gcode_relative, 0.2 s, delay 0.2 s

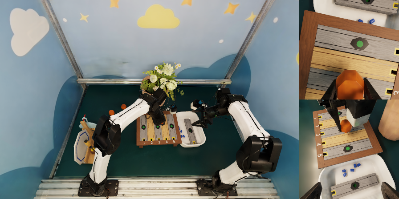R 314 -205 207, 14 69 -71, 98 -20 0, 91. L 333 -29 135, 7 -39 -92, -97 -25 3, 37. Camera -125 58 890, 64 -1 -77, 0 -100 2

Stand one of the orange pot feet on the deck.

T1 G91 G1 X-0.1 Y-0.2 Z-0.3 A0.0 B0.0 C0.0 S92.2
T2 G91 G1 X0.0 Y0.2 Z-5.8 A0.0 B0.0 C0.0 S0.0
